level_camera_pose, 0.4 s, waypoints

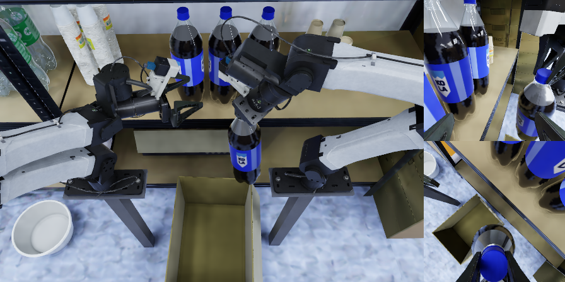R 66 556 441, -31 88 36, 71 -4 71, 28. L -57 551 497, 92 13 36, 36 -2 -93, 91. Camera 1331, -1 84 54, 100 1 0
R516639360469588536571496571028 L486638374592513536536498407091

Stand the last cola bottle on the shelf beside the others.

R520604366455580541566498575000 L499635361588510547548499412092
